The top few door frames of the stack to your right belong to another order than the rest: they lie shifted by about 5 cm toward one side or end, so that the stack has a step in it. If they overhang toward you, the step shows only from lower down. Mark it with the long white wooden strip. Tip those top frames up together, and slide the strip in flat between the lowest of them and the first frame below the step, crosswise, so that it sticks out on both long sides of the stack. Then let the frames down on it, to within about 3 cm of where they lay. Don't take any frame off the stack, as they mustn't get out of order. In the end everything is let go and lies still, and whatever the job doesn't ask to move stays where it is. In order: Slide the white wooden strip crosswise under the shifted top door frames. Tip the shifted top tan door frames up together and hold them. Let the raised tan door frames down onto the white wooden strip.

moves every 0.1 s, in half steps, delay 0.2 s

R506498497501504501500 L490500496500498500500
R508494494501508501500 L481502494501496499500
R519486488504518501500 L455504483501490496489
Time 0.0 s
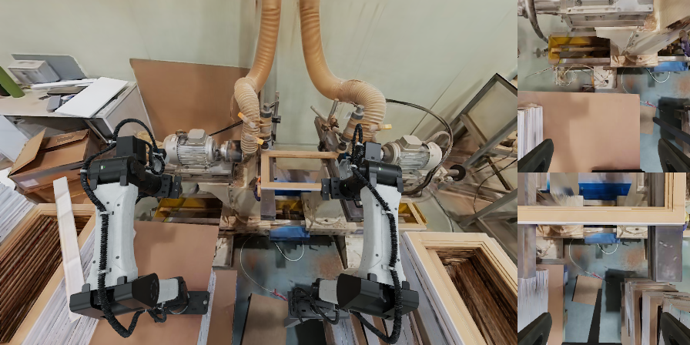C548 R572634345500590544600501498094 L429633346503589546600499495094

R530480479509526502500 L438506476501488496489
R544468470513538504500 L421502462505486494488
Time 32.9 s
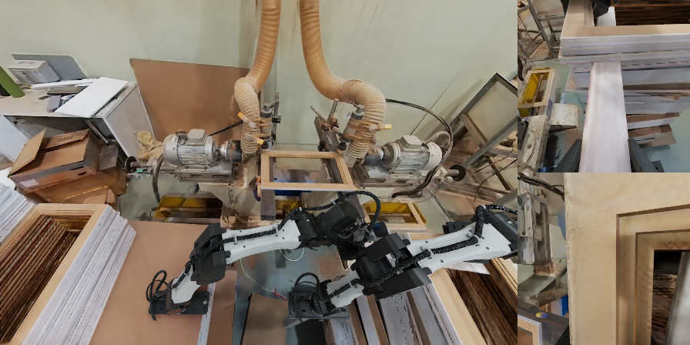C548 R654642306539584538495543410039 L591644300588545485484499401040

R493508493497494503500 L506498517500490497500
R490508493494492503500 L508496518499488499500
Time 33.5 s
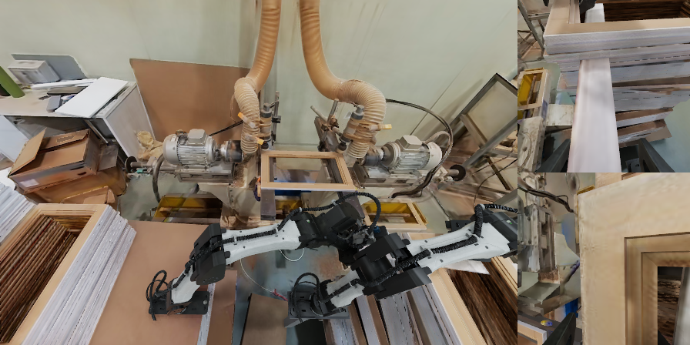C548 R656640307544582538494545411052 L590645297587546480479498402059

R463462472499496507515 L470452524500490497500
R453440462497500506520 L457440529500492497500
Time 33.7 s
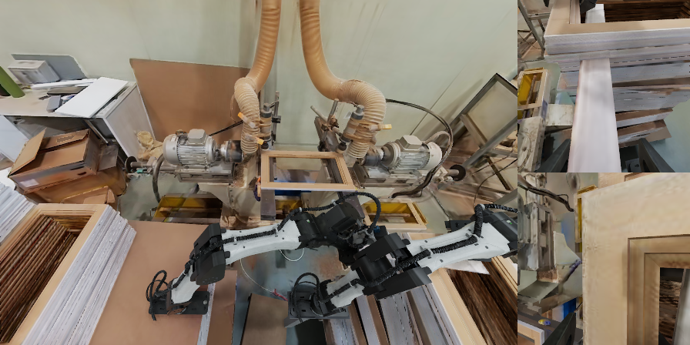C548 R656640307544582538496544410055 L590644297587546480479498402059

R442432457496500504513 L449434529499492499500
R430422458493504502518 L441438543499494501508
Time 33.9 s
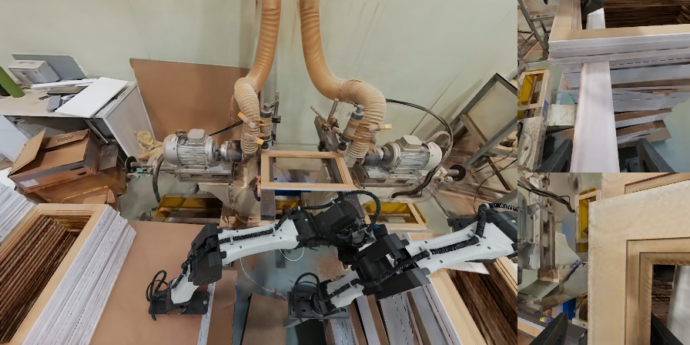C548 R656636305545581538497544410069 L588641297587545481479499402059

R423412456490506499512 L436446558497494503508
R431428463489506500510 L432452571499496504514
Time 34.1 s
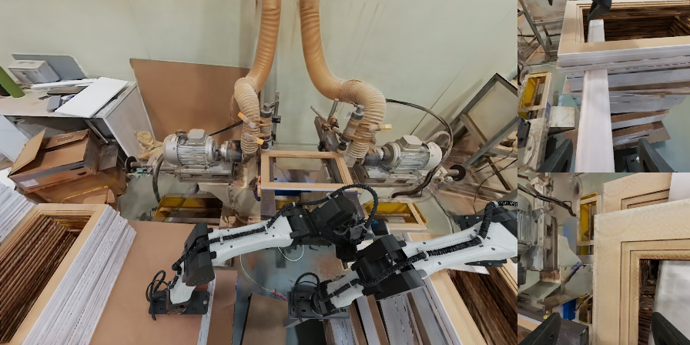C548 R654630303548580538498544410081 L584634298588543482480499402061

R440450464487508505505 L429446574501496501510
R453490468489508512500 L442446558501500499508
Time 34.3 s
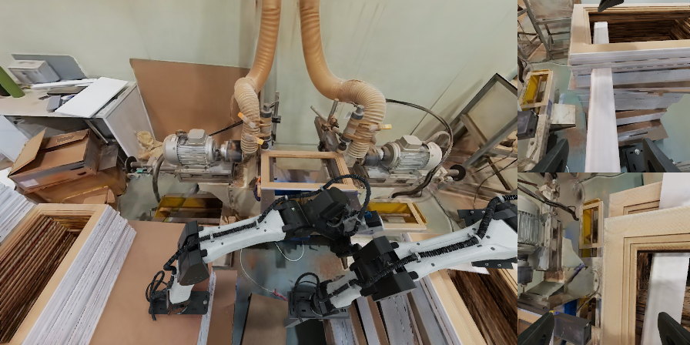C548 R651621301552577538500544410091 L579631302588545482482497402069

R465512473491506516500 L455452540
R475522477491506516500 L475466521
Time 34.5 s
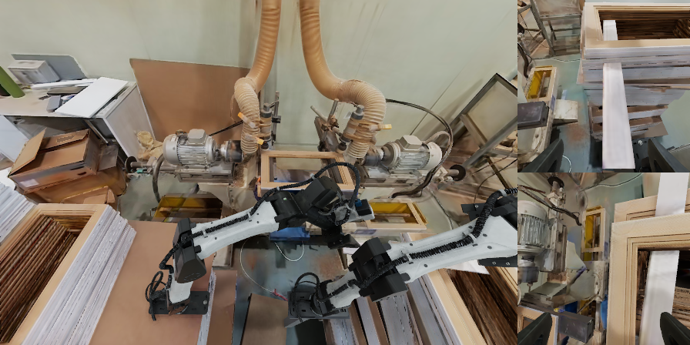C548 R648615300555575537501543410094 L573628308588546484484496401076

R478520480492506514500 L486482512
R481518480492504512500 L493490510
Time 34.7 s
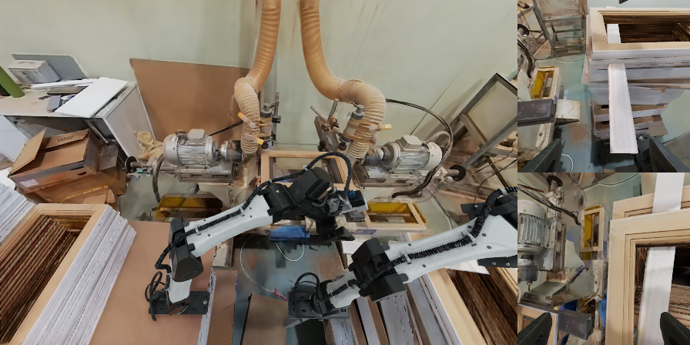C548 R647615300554576536500543410094 L570624310588545483483496401078

R482516481492504512500 L496488513
R484514482493504510500 L496486516504498496500
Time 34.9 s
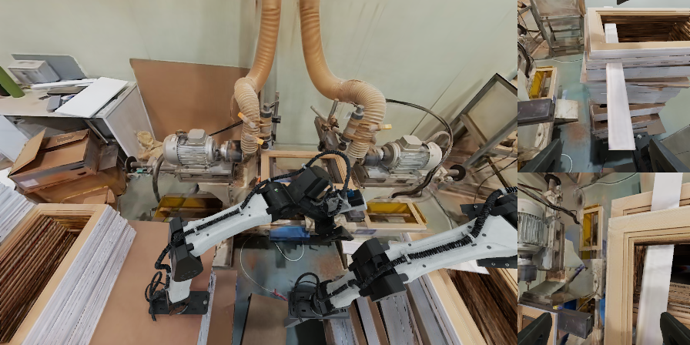C548 R646615299553577535499542409094 L569624310587545482482496402078

R487510488496502507500 L498486517504498496500
R493506493 L499486516504498496500
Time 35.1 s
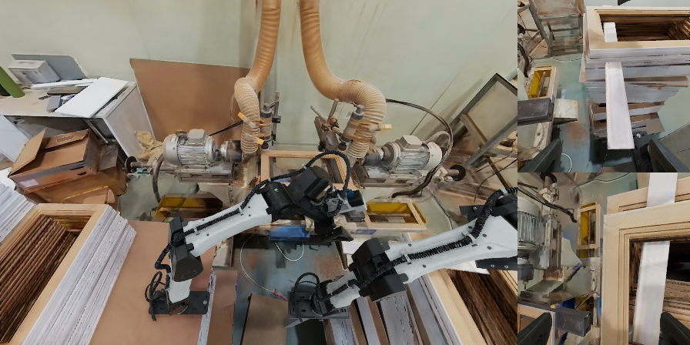C548 R645616298552578534498541409094 L569625309587546482482496402078

L500486511
L502490504
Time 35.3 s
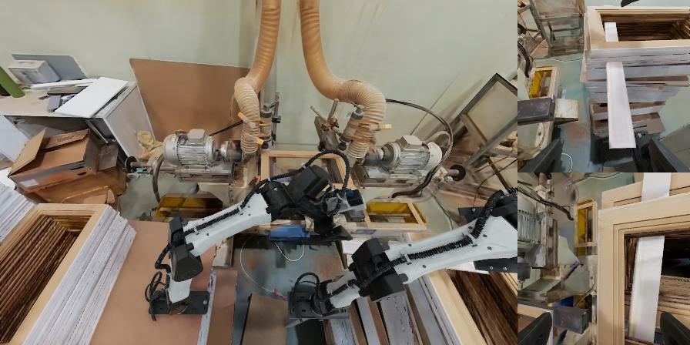C548 R644617297551580532496540408094 L569624310587545482482496402078

hold
hold
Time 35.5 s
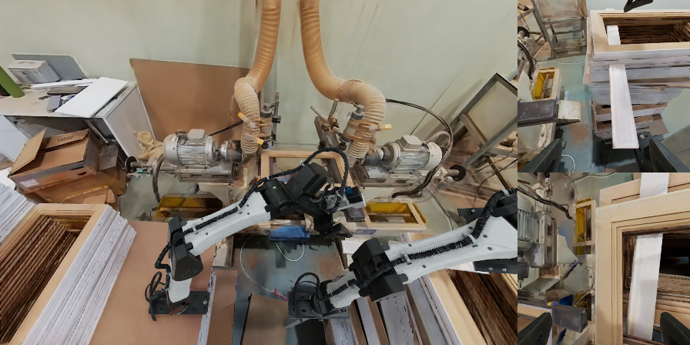C548 R644617297550580532496539408094 L569623311588544483482497402078

R501498501
hold
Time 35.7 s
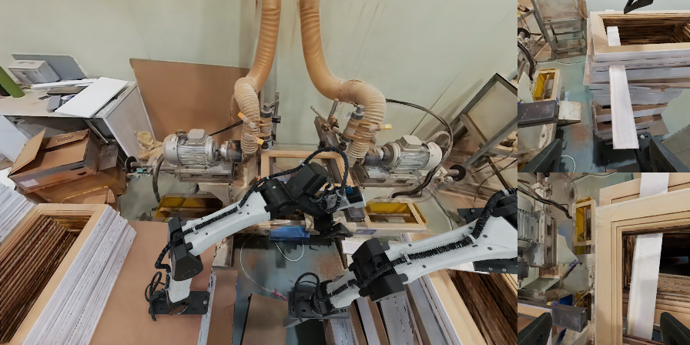C548 R644617297550581532496539408094 L569622311588544483482498402078

hold
hold
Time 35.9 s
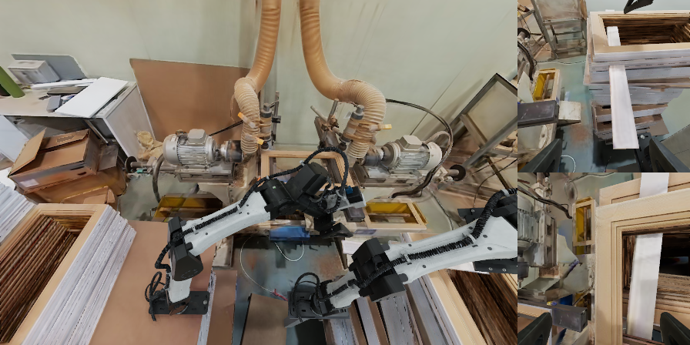C548 R644617297550581532496539408094 L569622311588544483482498402078

hold
hold
